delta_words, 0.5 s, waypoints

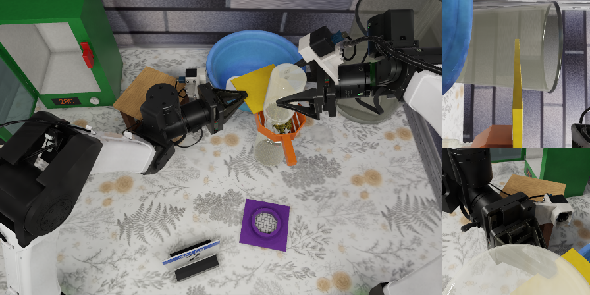R 125 449 380, -92 36 16, 17 -2 99, 63. L 53 534 428, 89 0 45, -1 -100 1, 4. Camera 709, 1 87 49, 100 -2 0

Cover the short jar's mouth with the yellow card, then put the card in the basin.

R right 0 tipaway 0 close 23 L left 5 up 2 away 8 ccw 2 close 4
